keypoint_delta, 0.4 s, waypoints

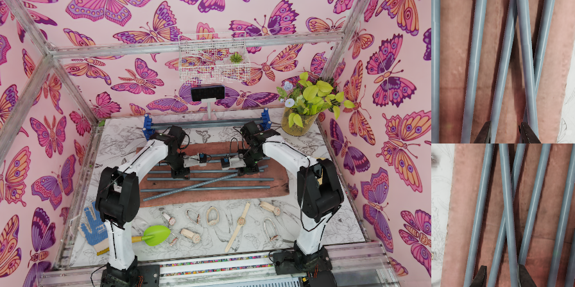R 84 854 448, -38 93 -1, -21 -7 98, 29. L -130 877 442, 31 95 -4, 16 -10 -98, 29. Camera 943, -1 83 56, 100 1 0

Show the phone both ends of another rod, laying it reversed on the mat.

R469517519525503484517509491 L447497424499507527486496534
